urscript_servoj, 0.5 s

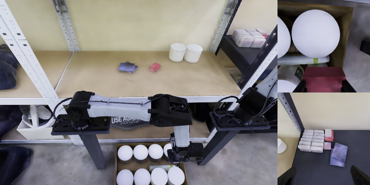R joints -64 90 95 -61 -49 -49, 274 -580 792, 84 0 -55, 1 -100 1, 95. L joints -96 181 106 -8 -8 -97, -19 -123 132, 13 -13 -98, 2 -99 13, 54. Camera -316 121 974, 70 -5 -72, -4 -100 2
servoj([-1.1159, 1.5756, 1.6593, -1.0670, -0.8478, -0.8528]) # right
rq_move(0) # right
servoj([-1.6732, 3.1664, 1.8569, -0.1482, -0.1472, -1.6993]) # left
rq_move(110) # left

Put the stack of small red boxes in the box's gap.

servoj([-1.6775, 3.3540, 2.0723, -0.1746, -0.1485, -1.7031]) # left
rq_move(120) # left
